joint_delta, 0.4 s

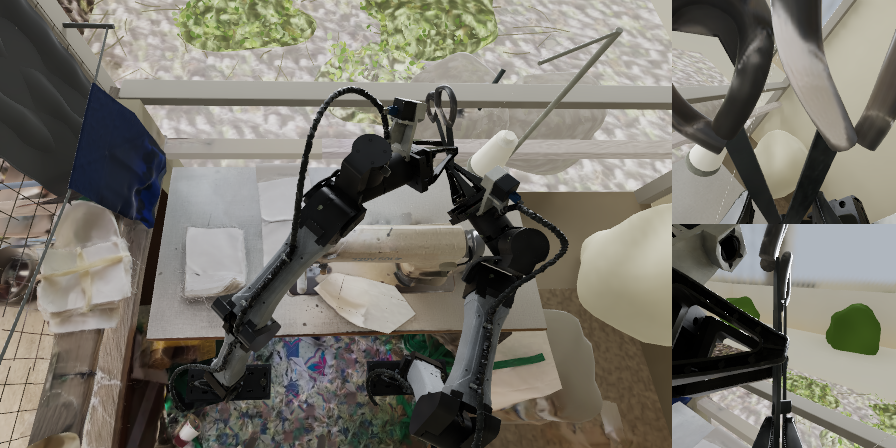R joints -26 69 61 29 -57 14, 358 -246 451, 82 54 20, 53 -84 7, 7. L joints -45 120 143 -26 19 -36, 377 -223 487, 44 -90 -4, -71 -38 59, 35. Camera 21 3 1018, 38 -5 -93, -3 -100 4

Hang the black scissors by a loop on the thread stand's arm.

R501500502501514498493 L499506513485504504523
